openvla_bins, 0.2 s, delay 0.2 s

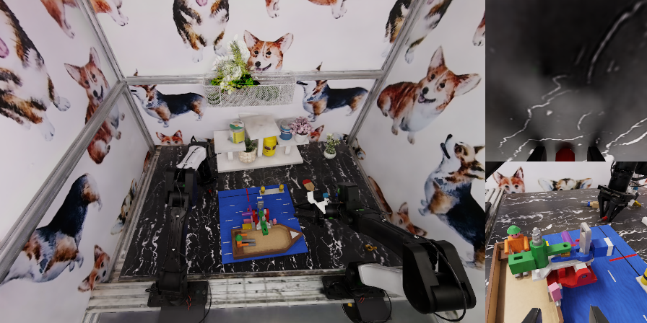R 204 183 776, -96 5 29, 15 -74 65, 32. L -161 137 1018, 11 81 58, 91 -32 26, 31. Camera 863, -2 -66 -75

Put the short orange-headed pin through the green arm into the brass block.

128 128 128 128 128 128 89 128 128 128 129 127 129 0
